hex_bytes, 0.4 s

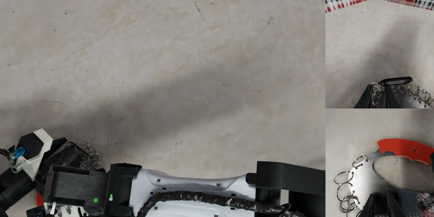R -164 754 -7, -45 88 -14, -30 -1 95, 20. L -198 720 105, 64 40 65, 73 -7 -68, 20. Camera 773, -1 97 24, 100 1 0

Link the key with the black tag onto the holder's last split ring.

800800800800800800C6A7847FB84480F7F180EFFF
